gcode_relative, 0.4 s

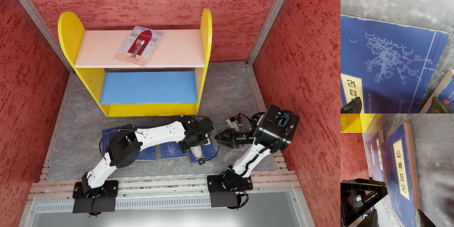R 199 -281 50, 16 88 -44, -8 -43 -90, 45. L 181 -162 37, 6 -20 -98, -29 93 -21, 82. Camera -125 -50 919, 49 0 -87, -4 -100 -2

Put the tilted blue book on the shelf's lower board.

T1 G91 G1 X0.2 Y0.2 Z-8.7 A0.0 B0.0 C0.0 S45.6
T2 G91 G1 X0.2 Y-1.5 Z-7.6 A0.0 B0.0 C0.0 S82.3
